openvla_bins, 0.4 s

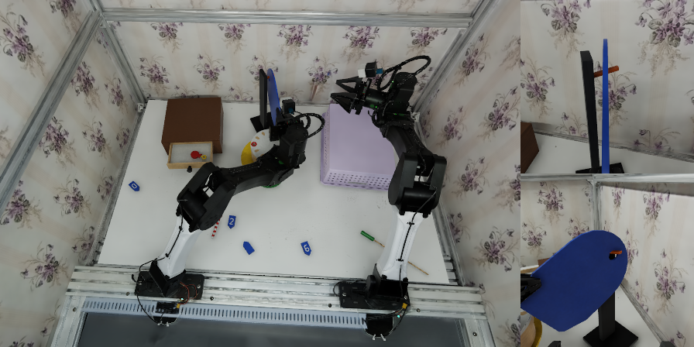R 241 -262 925, -92 -33 21, 39 -79 47, 56. L 62 -197 940, -20 -84 50, 98 -17 11, 4. Camera 950, -1 -50 -86

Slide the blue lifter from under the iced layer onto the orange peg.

128 128 128 128 128 128 158 128 128 128 128 128 128 0
